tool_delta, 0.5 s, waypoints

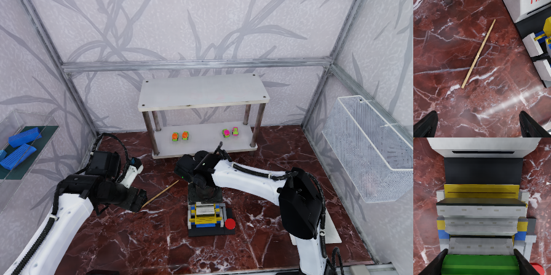R -8 721 382, -2 98 19, 100 1 6, 64. L -247 645 355, 17 89 42, 93 -1 -37, 87. Camera 828, 0 72 70, 100 0 0

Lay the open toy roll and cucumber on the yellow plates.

R497500505501501500490 L500500500500500500501
